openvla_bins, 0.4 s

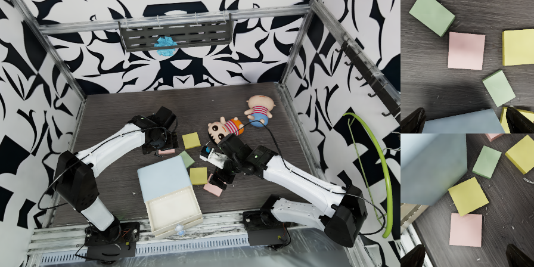R 62 144 825, -45 32 83, 42 -75 52, 87. L -158 54 906, 1 28 96, 98 -18 4, 88. Camera 909, -2 -55 -83

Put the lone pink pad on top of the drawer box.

125 132 170 128 102 100 254 128 129 166 136 125 136 255
